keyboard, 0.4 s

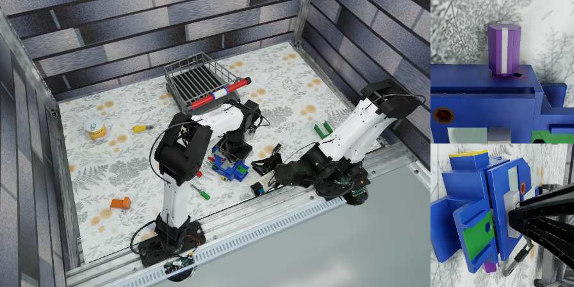R 133 883 555, -71 47 53, -29 -88 38, 15. L 61 894 580, 0 100 0, 80 0 -61, 11. Camera 955, 0 81 59, 100 0 0

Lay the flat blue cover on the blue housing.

L> f7 x5
